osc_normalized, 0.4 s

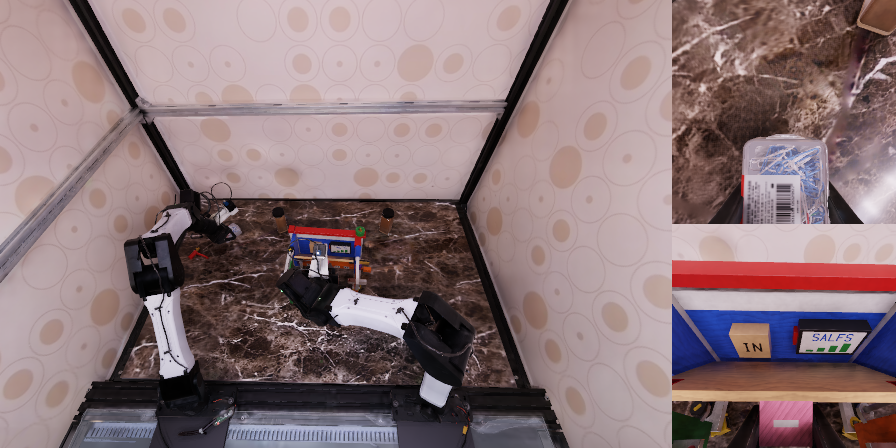R 319 -18 164, 89 -8 -45, -8 -100 1, 30. L 533 351 47, 39 -36 -85, -66 -75 1, 49. Camera -121 -72 885, 64 2 -77, 2 -100 -1

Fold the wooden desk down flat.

[-0.087, 0.008, -0.166, -0.018, -0.172, 0.003, 0.41, 0.005, 0.000, 0.006, 0.000, 0.000, 0.000, 0.90]
